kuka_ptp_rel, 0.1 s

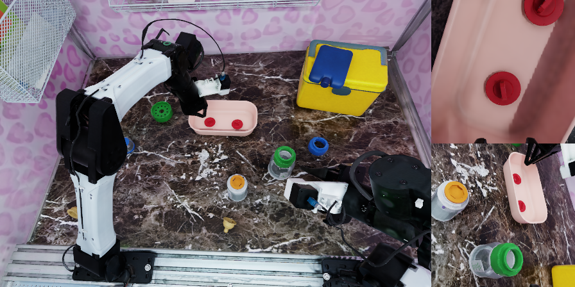R joints 45 33 40 -41 -1 -46, 166 -138 225, 57 58 -58, 79 -21 58, 27. L joints -21 128 111 -64 11 50, 428 102 81, 6 -23 -97, -95 -32 2, 27. Camera -4 -8 699, 46 9 -88, 4 -100 -8

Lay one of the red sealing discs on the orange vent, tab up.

R: GRIP(26.9)
L: PTP_REL {A1 -0.05, A2 0.05, A3 -0.36, A4 0.43, A5 -0.08, A6 -0.52}
L: GRIP(27.3)
